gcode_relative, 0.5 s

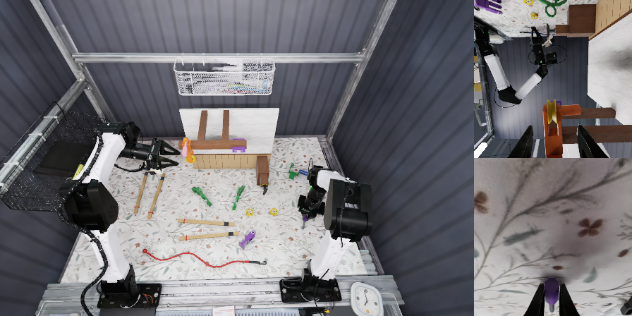R 266 -351 14, -17 7 -98, -39 -92 0, 13. L 375 151 288, 0 -95 -31, 100 -1 3, 40. Camera -131 -53 891, 64 -2 -77, -2 -100 0

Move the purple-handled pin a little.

T1 G91 G1 X-5.2 Y-0.1 Z43.4 A0.3 B0.2 C-8.1 S0.0
T2 G91 G1 X0.0 Y0.0 Z0.0 A0.0 B0.0 C0.0 S40.9
